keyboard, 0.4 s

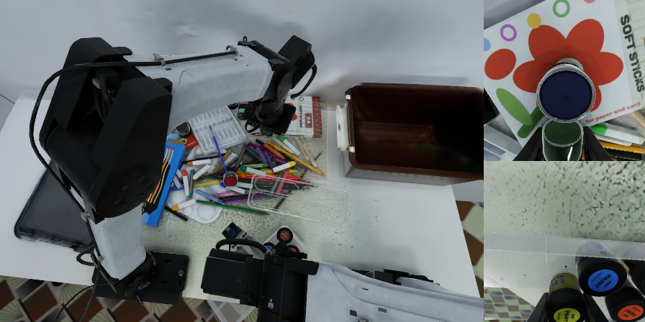R 33 520 -35, 0 100 1, 70 0 71, 34. L 43 517 299, 8 98 18, 90 0 -44, 39. Camera 557, -5 93 37, 100 5 0

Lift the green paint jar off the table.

R> d25 f7 w8 e4 l1 x10 L> r1 s2 x13
